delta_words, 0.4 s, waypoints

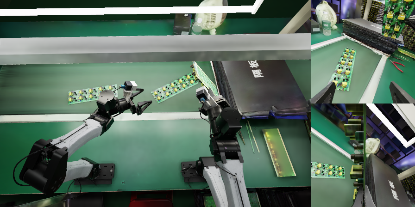R 223 565 302, -3 17 98, 76 -63 13, 3. L -49 657 320, 87 18 46, 49 -24 -84, 86. Camera 859, 0 92 40, 100 0 0

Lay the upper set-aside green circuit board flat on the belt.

R left 49 down 19 away 8 tipnear 1 ccw 3 tipleft 21 close 3 L right 62 up 1 away 7 tipaway 6 cw 11 tipright 7 close 1
